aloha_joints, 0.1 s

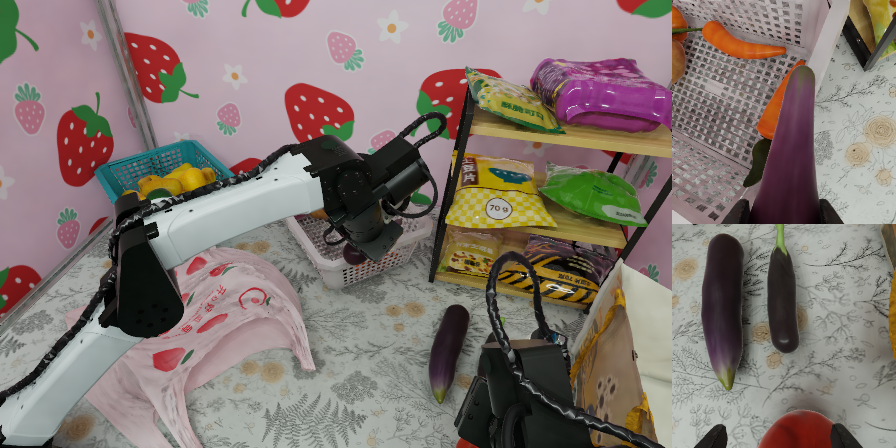R joints 21 26 27 -52 16 33, 180 -285 111, 66 -4 -75, -24 -96 -16, 56. L joints -51 141 147 -71 -24 -13, 411 -82 158, 56 -5 -83, -45 -86 -26, 36. Camera -106 -143 615, 75 18 -63, 23 -97 0
[-0.882, 2.460, 2.566, -1.232, -0.418, -0.226, 0.39, 0.365, 0.448, 0.466, -0.913, 0.283, 0.572, 0.62]

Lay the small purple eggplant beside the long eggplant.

[-0.942, 2.499, 2.632, -1.329, -0.458, -0.383, 0.27, 0.365, 0.448, 0.466, -0.913, 0.283, 0.572, 0.63]
